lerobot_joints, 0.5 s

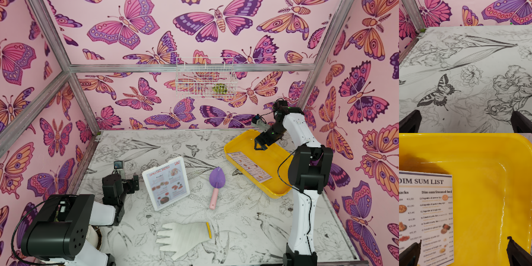R joints -5 132 126 -69 -12 -41, 507 -316 129, 25 19 -95, 60 -80 0, 88. L joints -2 90 18 48 -10 1, 374 319 86, 90 14 -41, 12 -99 -8, 91. Camera -130 25 852, 70 -4 -71, -4 -100 2
{"right_j1.pos": -5.2, "right_j2.pos": 131.7, "right_j3.pos": 125.7, "right_j4.pos": -69.4, "right_j5.pos": -12.3, "right_j6.pos": -41.2, "right_grip.pos": 96, "left_j1.pos": -1.6, "left_j2.pos": 90.1, "left_j3.pos": 18.2, "left_j4.pos": 47.9, "left_j5.pos": -9.5, "left_j6.pos": 0.8, "left_grip.pos": 100}

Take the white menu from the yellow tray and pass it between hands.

{"right_j1.pos": -2.7, "right_j2.pos": 125.1, "right_j3.pos": 114.7, "right_j4.pos": -65.2, "right_j5.pos": -10.3, "right_j6.pos": -38.9, "right_grip.pos": 98, "left_j1.pos": -1.6, "left_j2.pos": 90.1, "left_j3.pos": 18.2, "left_j4.pos": 47.9, "left_j5.pos": -9.5, "left_j6.pos": 0.8, "left_grip.pos": 100}
